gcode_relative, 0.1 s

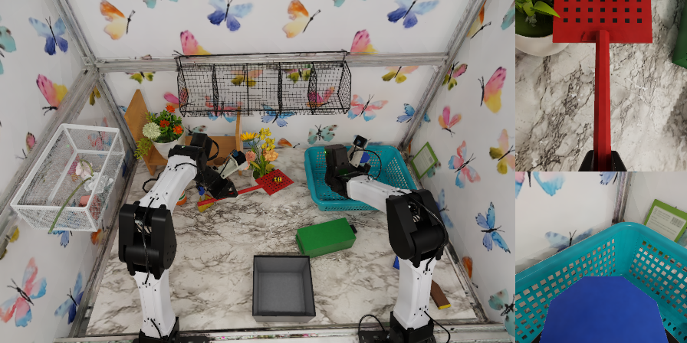R 529 -295 147, 67 -65 -35, -69 -73 5, 62. L 410 136 151, 11 -56 -82, -84 -49 22, 12. Camera -132 63 886, 65 -1 -76, -2 -100 -1

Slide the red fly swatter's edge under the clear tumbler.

T1 G91 G1 X6.0 Y-11.6 Z0.1 A0.2 B-0.6 C-1.8 S20.6
T2 G91 G1 X1.5 Y0.4 Z1.1 A-0.4 B0.8 C-0.1 S0.0
